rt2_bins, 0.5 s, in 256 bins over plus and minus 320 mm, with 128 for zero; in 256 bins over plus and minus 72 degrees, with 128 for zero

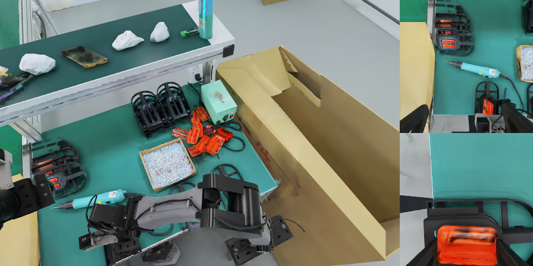R 171 172 41, 3 44 -90, 100 -6 0, 68. L 281 273 297, 46 -1 -89, 0 -100 1, 91. Camera -15 -20 818, 48 -21 -85, -41 -91 -1

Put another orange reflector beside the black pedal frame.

0 128 127 129 128 128 131 11 128 128 128 128 128 128 1
